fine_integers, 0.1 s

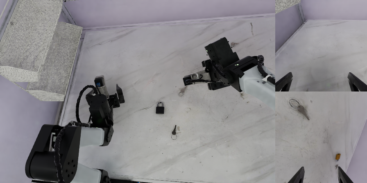R 418 -66 106, 47 24 -85, 82 25 52, 56. L 374 343 71, 89 27 -36, 25 -96 -10, 95. Camera 1 2 848, 41 23 -88, 10 -97 -21
41804,-6605,10586,16444,22713,7055,5566,37440,34277,7107,-24140,-2192,-16233,9540

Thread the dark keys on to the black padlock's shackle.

38699,-2814,9520,11856,27223,3993,5556,37441,34277,7110,-24139,-2192,-16234,9540
